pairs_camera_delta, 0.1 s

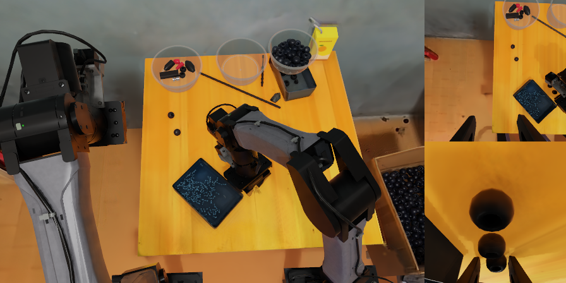R 102 116 841, 21 61 76, 77 -59 25, 32. L -186 -31 587, -1 -7 100, 100 -8 0, 47. Camera 834, -2 -40 -92

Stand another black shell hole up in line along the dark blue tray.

R: position x=+3 y=-15 z=-32 rotation rx=+6.0 ry=-3.6 rz=+1.5 grip=+1 | L: position x=+21 y=-6 z=+59 rotation rx=-9.9 ry=+7.3 rz=-10.4 grip=-7
